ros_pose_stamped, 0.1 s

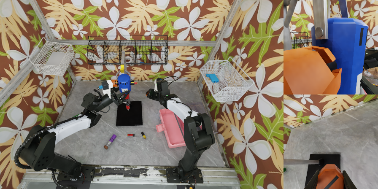R 465 -111 168, 66 45 -60, 11 -85 -52, 36. L 348 29 352, 49 -82 29, -86 -52 -1, 62. Camera -127 -66 871, 64 1 -77, 2 -100 0
right_pose: {position: {x: 0.4655, y: -0.1107, z: 0.1683}, orientation: {x: -0.893, y: 0.048, z: -0.356, w: 0.272}}
right_gripper: {position: 0.0358}
left_pose: {position: {x: 0.3485, y: 0.0285, z: 0.3523}, orientation: {x: 0.517, y: -0.298, z: 0.701, w: 0.390}}
left_gripper: {position: 0.0620}

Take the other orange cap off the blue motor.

right_pose: {position: {x: 0.4824, y: -0.1302, z: 0.0961}, orientation: {x: -0.941, y: -0.064, z: -0.317, w: 0.100}}
right_gripper: {position: 0.0244}
left_pose: {position: {x: 0.3505, y: 0.0306, z: 0.3525}, orientation: {x: 0.517, y: -0.297, z: 0.702, w: 0.389}}
left_gripper: {position: 0.0499}
